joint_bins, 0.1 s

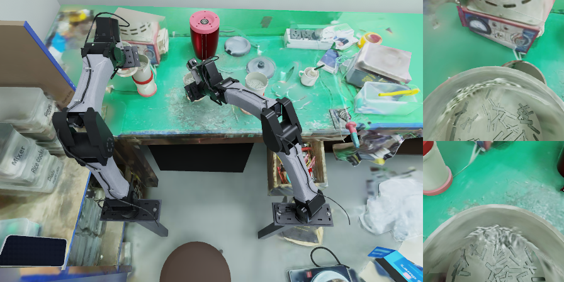R joints 40 136 114 -18 1 0, 498 102 103, 60 47 -65, 62 -79 0, 83. L joints 3 102 101 -45 -7 -7, 488 359 251, 66 17 -73, 23 -97 -2, 85. Camera -166 27 892, 46 0 -89, 2 -100 1

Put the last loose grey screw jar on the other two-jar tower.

127 124 127 127 129 128 222 128 129 129 128 130 130 228
